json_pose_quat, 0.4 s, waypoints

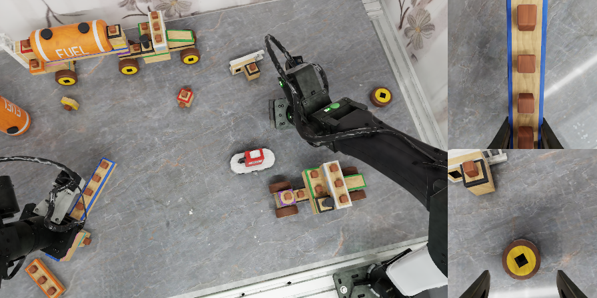R 418 -208 54, 50 -4 -87, -9 -100 -1, 71. L 259 303 91, 19 -17 -97, -60 -80 3, 31. Camera 162 7 759, 26 -6 -96, -22 -98 0
{"right": {"position": [0.418, -0.208, 0.054], "rotation": [0.008, 0.965, -0.044, 0.257], "gripper": 0.071}, "left": {"position": [0.259, 0.303, 0.091], "rotation": [0.053, 0.941, -0.314, 0.119], "gripper": 0.031}}

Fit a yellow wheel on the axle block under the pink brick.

{"right": {"position": [0.429, -0.208, 0.017], "rotation": [0.014, 0.965, -0.045, 0.257], "gripper": 0.072}, "left": {"position": [0.258, 0.303, 0.091], "rotation": [0.054, 0.941, -0.314, 0.118], "gripper": 0.000}}
